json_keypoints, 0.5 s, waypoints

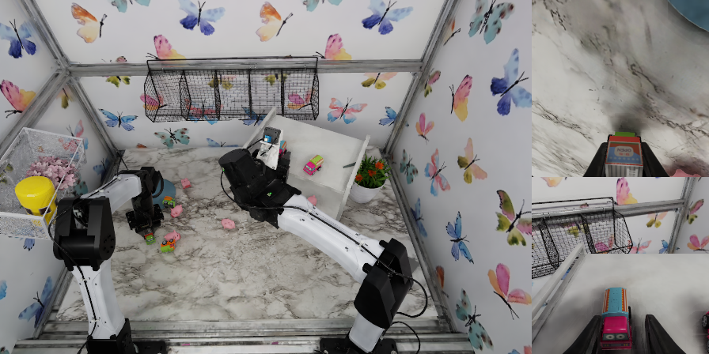R 395 -102 357, 89 -41 -19, -42 -91 0, 39. L 357 329 30, -12 18 -98, 49 -84 -22, 25. Camera -122 -61 893, 63 -1 -77, -1 -100 0
{"right": {"points": [287.7, -53.1, 379.4, 407.1, -75.8, 357.3, 382.4, -129.2, 357.1]}, "left": {"points": [372.4, 307.7, 147.1, 368.5, 309.9, 25.1, 346.2, 348.2, 34.9]}}

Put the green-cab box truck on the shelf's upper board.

{"right": {"points": [254.1, -32.9, 409.5, 374.2, -53.9, 388.8, 350.2, -108.4, 390.7]}, "left": {"points": [372.2, 297.6, 198.2, 369.6, 299.3, 76.5, 349.3, 334.7, 84.5]}}
